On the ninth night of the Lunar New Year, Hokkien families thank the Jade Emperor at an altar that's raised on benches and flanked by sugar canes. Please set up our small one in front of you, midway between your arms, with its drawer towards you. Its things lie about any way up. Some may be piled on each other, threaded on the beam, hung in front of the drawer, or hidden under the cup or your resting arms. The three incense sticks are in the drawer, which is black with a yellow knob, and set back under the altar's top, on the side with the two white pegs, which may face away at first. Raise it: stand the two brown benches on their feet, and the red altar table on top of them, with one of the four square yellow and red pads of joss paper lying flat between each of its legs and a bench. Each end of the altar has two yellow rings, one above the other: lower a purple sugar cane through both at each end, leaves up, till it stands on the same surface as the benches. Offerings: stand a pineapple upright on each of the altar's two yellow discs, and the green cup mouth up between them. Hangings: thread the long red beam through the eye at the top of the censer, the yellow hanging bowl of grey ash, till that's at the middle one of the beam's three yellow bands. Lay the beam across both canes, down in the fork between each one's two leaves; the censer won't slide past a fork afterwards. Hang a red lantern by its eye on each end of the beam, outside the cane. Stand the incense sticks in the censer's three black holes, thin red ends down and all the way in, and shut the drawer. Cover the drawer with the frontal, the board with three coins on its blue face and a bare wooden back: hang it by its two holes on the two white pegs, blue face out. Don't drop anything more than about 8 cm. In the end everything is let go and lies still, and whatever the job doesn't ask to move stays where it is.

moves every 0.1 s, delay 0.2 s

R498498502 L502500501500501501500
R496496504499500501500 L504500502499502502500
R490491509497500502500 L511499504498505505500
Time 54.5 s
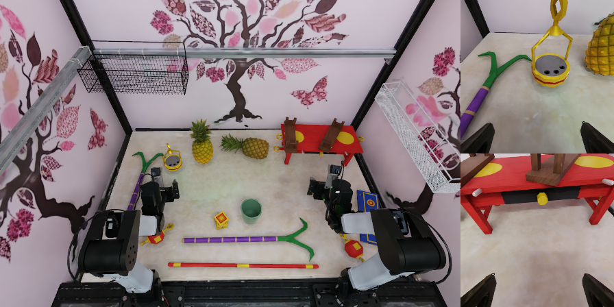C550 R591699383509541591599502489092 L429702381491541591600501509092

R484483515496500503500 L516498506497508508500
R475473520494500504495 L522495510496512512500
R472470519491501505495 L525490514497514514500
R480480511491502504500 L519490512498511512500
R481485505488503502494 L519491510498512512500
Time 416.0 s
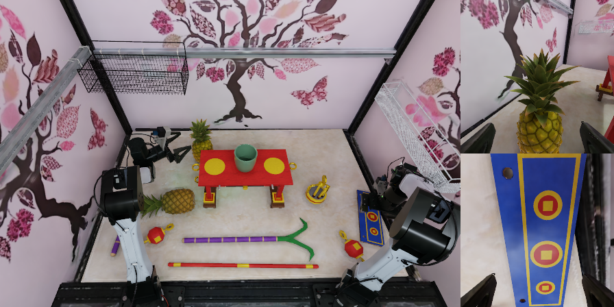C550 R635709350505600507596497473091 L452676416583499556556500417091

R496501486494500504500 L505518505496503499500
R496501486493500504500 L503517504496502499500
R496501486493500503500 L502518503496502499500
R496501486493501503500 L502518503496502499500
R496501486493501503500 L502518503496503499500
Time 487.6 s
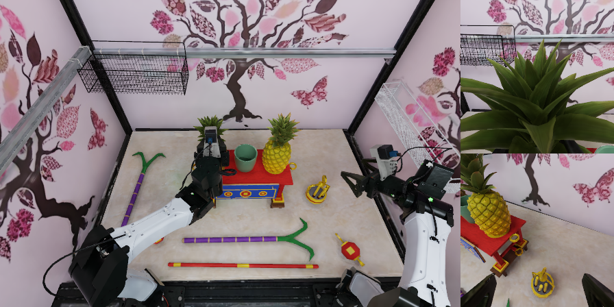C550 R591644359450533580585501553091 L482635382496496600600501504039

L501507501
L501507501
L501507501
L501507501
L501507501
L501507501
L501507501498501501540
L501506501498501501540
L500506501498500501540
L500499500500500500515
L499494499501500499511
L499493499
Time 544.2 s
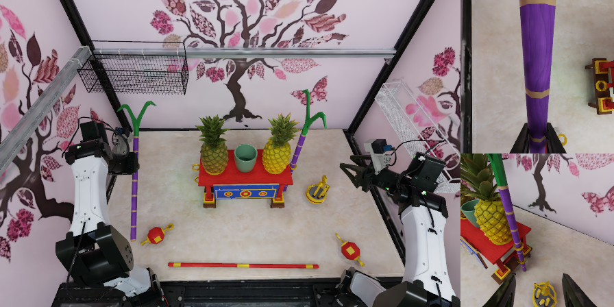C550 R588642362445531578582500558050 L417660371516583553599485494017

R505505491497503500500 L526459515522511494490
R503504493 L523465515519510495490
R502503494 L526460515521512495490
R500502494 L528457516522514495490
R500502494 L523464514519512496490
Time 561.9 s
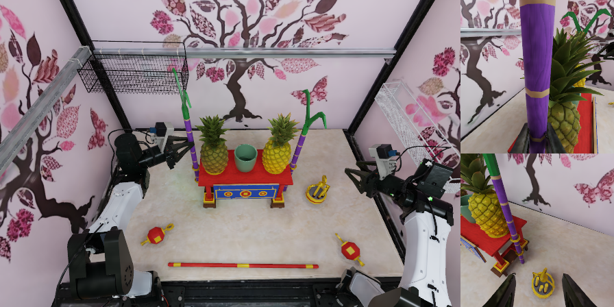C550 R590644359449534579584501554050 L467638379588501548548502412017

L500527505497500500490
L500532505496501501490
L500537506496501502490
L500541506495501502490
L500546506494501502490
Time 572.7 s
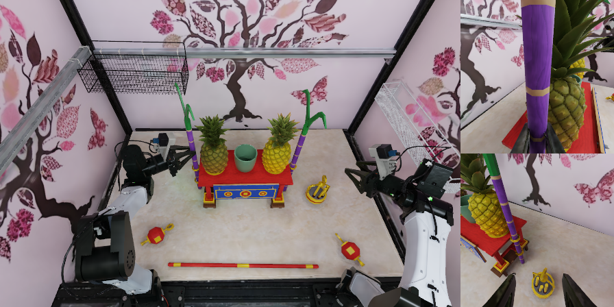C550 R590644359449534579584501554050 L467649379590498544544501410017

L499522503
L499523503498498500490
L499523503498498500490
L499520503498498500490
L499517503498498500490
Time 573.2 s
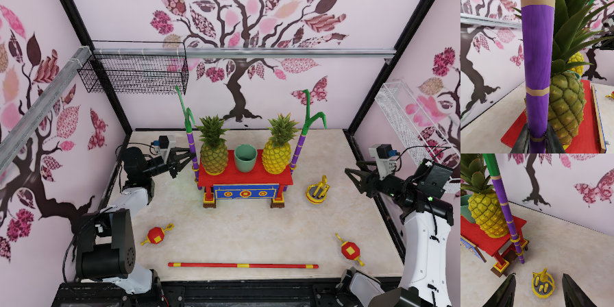C550 R590644359449534579584501554050 L467652379590498543543501410017

L499515502498498500490
L499515502498498500490
L499515502498498500490
L499515503498498500490
L499515503498498500490
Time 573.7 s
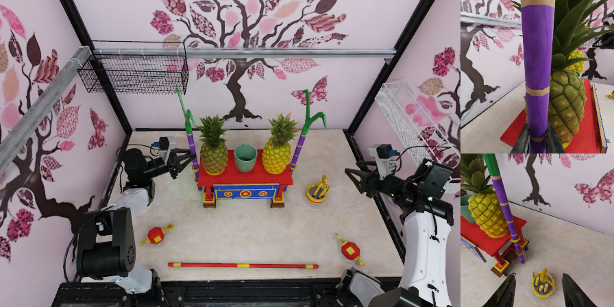C550 R590644359449534579584501554050 L467653379590498543543501410017

L499515503498498500490
L499515503498498500490
L499515503498498500490
L499515503498498500490
L499515503498498501490
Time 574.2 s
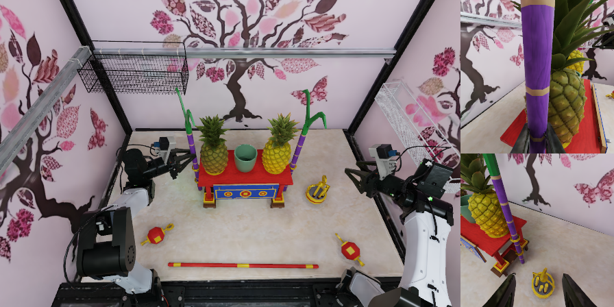C550 R590644359449534579584501554050 L467653379590498543543501410017

L499515503498498501490
L499515503497498500490
L499515503497498500490
L499515503497498500490
L500515503498498501490
L499515503498498501490
L499515503497498500490
L499515503497497500490
L499515503497498500490
L499515503498497501490
L499515503498497501490
L499515503497498500490
L499515503497497500534
L499515503497497500534
L499515503497497500526
L499515503497497500500
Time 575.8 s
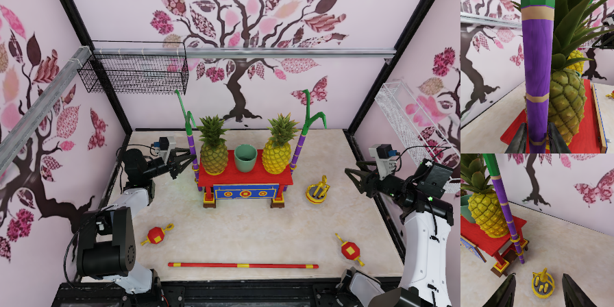C550 R590644359449534579584501554050 L467653379590498543543502410048

L499515503497497500500
L499515503497497500500
L498515503497497500500
L498515502497497500500
L495513502497498500500
L493512501498498501500
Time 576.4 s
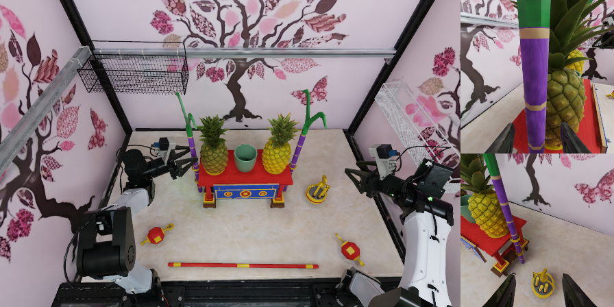C550 R590644359449534579584501554050 L467653379590498543543501410049

L490510498498498501500
L486510496498498501500
L482509492497498500500
L480507488
L482504479496499500500
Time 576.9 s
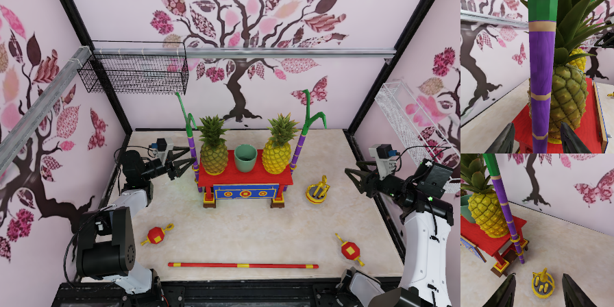C550 R590644359449534579584501554050 L464654379589498545545501411049

L485502472494498500500
L495503462491497501500
L504507458488497501500
L515514459485498502500
L521522464483498503500
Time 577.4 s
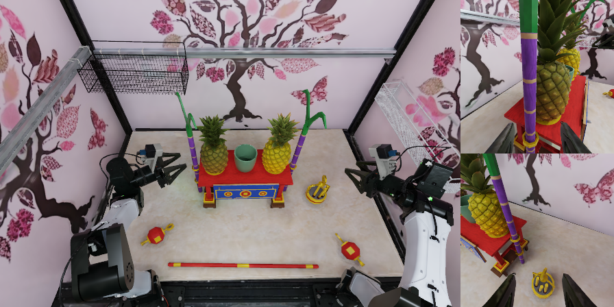C550 R590644359449534579584501554050 L459651367588500548548499412049

L519526475484499502500
L521531477484499504495
L522533477484499506495
L523530477485500507500
L524532475485500510500
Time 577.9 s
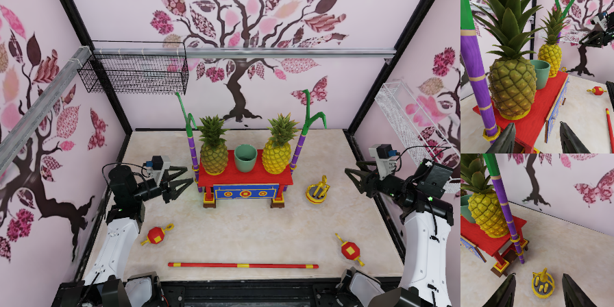C550 R590644359449534579584501554050 L467652355588508546547492412046

L523536475484500513500
L520535478485500513500
L518536477486501516495
L516535477486501518495
L513530481489501516500
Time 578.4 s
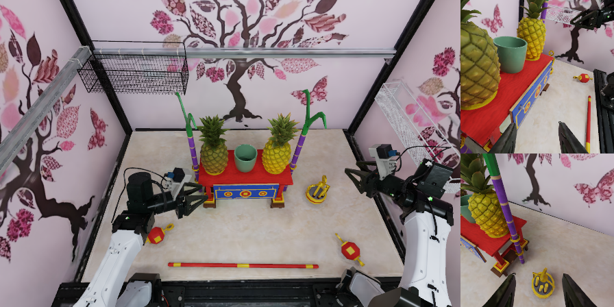C550 R590644359449534579584501554050 L479661343589526538543483412043

L511531479489502519500
L510534478490503522500
L506527483492503518500
L504530482493504519500
L503533481493504522500
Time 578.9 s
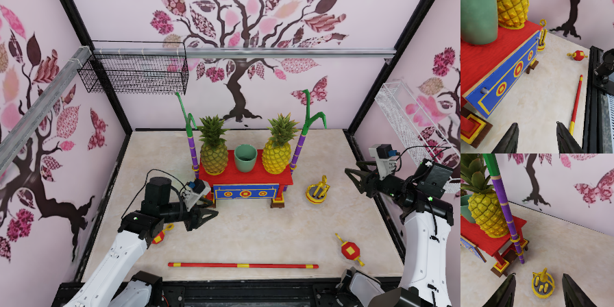C550 R590644359449534579584501554050 L487670333584547526539480410041

L507535475494508525495
L506535474495510526495
L501535476497510527500
L499535476498511527500
L498533476499512527500
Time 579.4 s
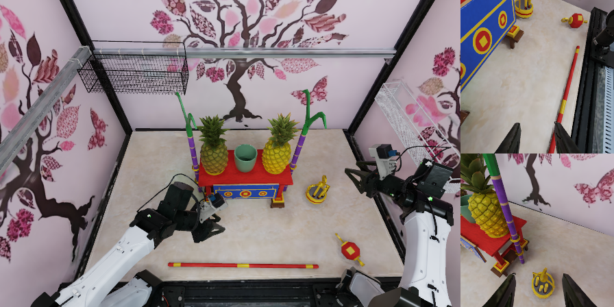C550 R590644359449534579584501554050 L492681324571569513533483407036

L497533477501513527500
L496532478502513526500
L495531479503514526500
L494531481504515525500
L495530482505515524500
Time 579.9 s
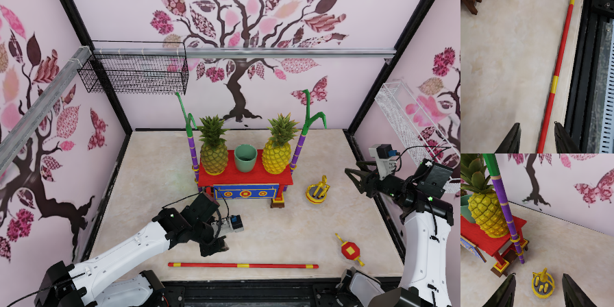C550 R590644359449534579584501554050 L495692313550587501519490402036

L494529484506514521500
L494526488506512518500
L493520494505509514500
L493519498504506510500
L494517500503503507500
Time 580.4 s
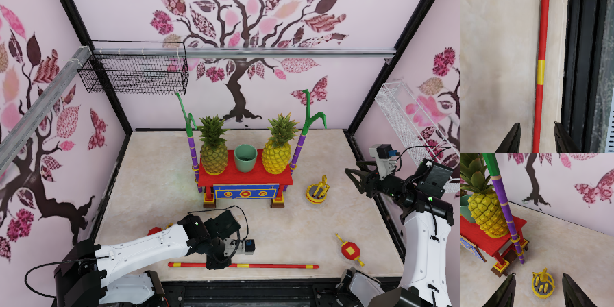C550 R590644359449534579584501554050 L496701306530595498503497400036

L495517500502502505500
L494519499500502506500
L493520498500502506500
L493517498500502506500
L493516497500502505500
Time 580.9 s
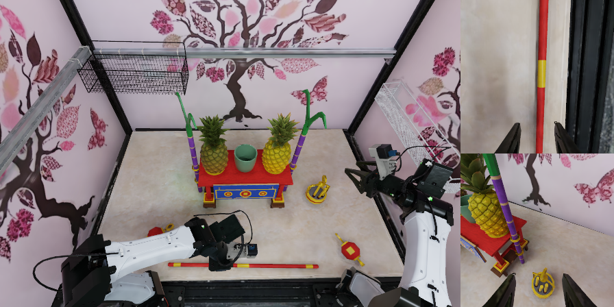C550 R590644359449534579584501554050 L497704307528596500501500400036

L493517497500502505500
L492517497500502505500
L491515497499502506500
L491511497499501505500
L491510497499501505500
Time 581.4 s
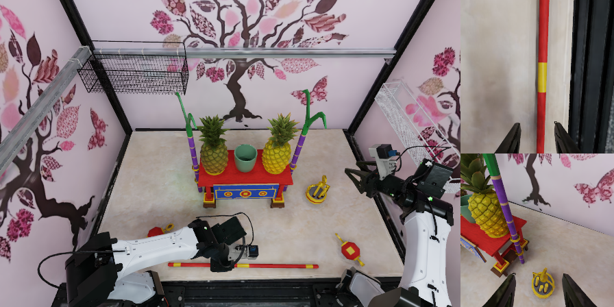C550 R590644359449534579584501554050 L498707307528596501500500400036

L491509497499501505500
L490509497499501505500
L490509497499501505500
L490509497499501505500
L490509496499502505500
L490509496499502505500
L491509497499501505500
L491508497499501505500
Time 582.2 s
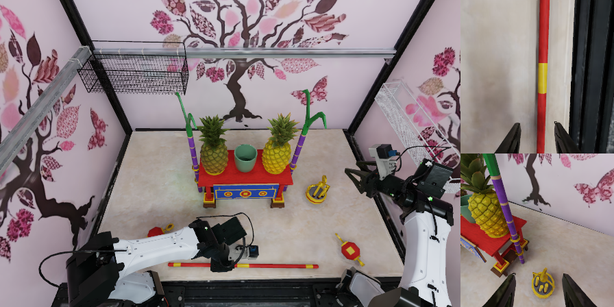C550 R590644359449534579584501554050 L498708307528596500500500400036

L491508497499501505500
L491508497500501505500
L491508497500501505500
L491508497499501505500
L491508497499501504500
L492508497499501504500
L492507497499501504500
L493507497499502504500
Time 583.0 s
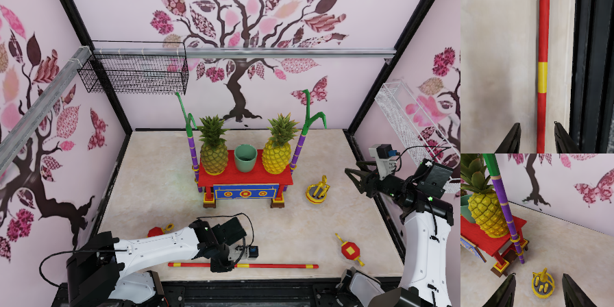C550 R590644359449534579584501554050 L497708307527596501500501400036

L493507497499501504500
L493507497499501504500
L492507497499501504500
L492506497499501504500
L492506497499501504500
L493506497499501504500
L493506497499501504500
L492506497499501504500
L492507497499501504500
L492509497499502505500
L491512496499502505500
L490518495499502505500
L490522494499502505500
L491520494499502505500
L494517496499502504500
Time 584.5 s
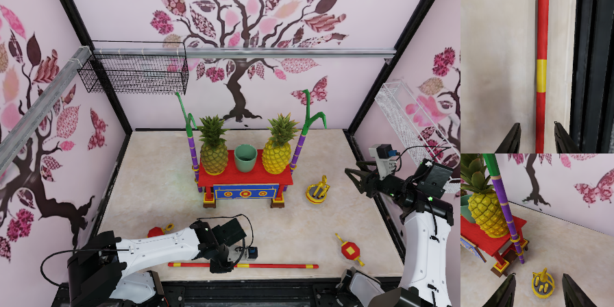C550 R590644359449534579584501554050 L496711306525597500500500400036

L497514498500502503500
L497515498500502503500
L496515498500502503500
L495513498500501503500
L495512498500501503500
